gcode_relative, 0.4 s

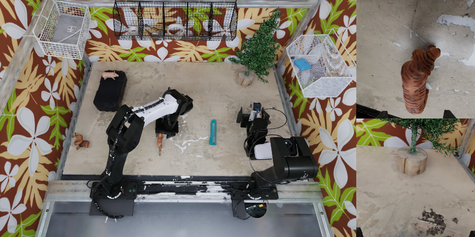R 355 -325 112, 96 -18 -22, -16 -98 10, 91. L 237 101 76, -17 31 -93, -5 -95 -31, 43. Camera -170 25 980, 48 0 -88, 0 -100 0

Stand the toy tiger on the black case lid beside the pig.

T2 G91 G1 X-2.4 Y4.7 Z-15.6 A0.0 B0.0 C0.0 S42.3
